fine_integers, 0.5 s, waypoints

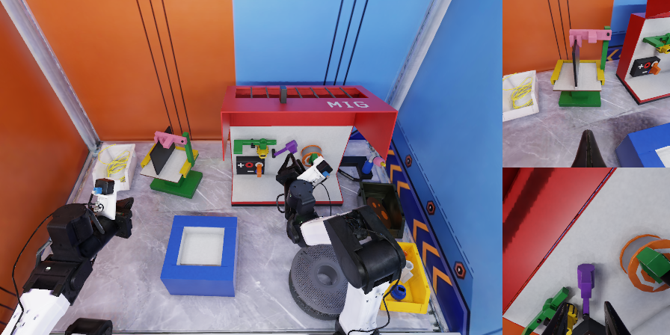R 472 -195 206, 100 -7 6, 0 -65 -76, 36. L 298 248 240, 91 -25 -33, -26 -96 -1, 0. Camera -127 -58 873, 65 -1 -76, -1 -100 0
47249,-19505,20647,-16396,8284,-17931,3603,29829,24834,23996,24265,-3321,17219,0

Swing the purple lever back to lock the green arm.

50827,-19436,20864,-16340,8312,-17835,3568,29819,24835,23965,24265,-3321,17219,0
